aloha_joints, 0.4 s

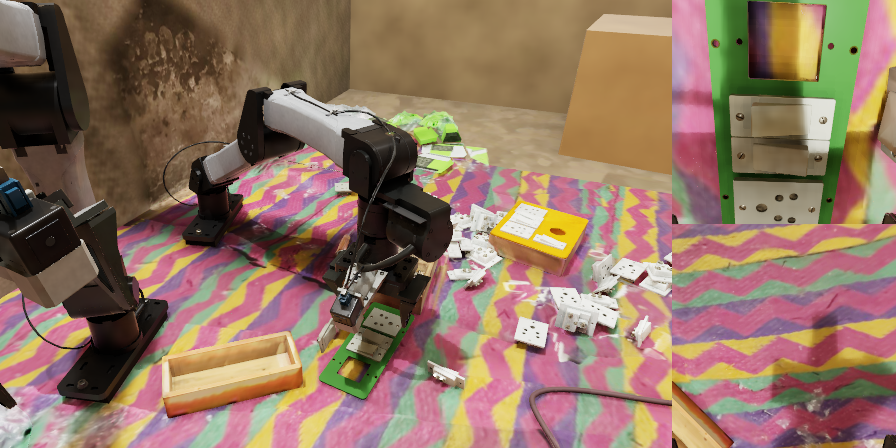R joints -70 95 111 -91 -25 -41, 179 -476 302, 49 -7 -87, -39 -91 -15, 92. L joints -41 149 145 -87 -1 67, 373 -122 67, 0 2 -100, -95 31 1, 92. Camera 404 -706 542, -13 86 -49, 99 15 0
[-0.720, 2.609, 2.539, -1.516, -0.020, 1.171, 0.99, -1.214, 1.660, 1.941, -1.589, -0.444, -0.711, 1.00]

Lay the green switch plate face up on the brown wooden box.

[-0.704, 2.645, 2.587, -1.526, -0.005, 1.227, 1.00, -1.214, 1.660, 1.941, -1.589, -0.444, -0.711, 1.00]
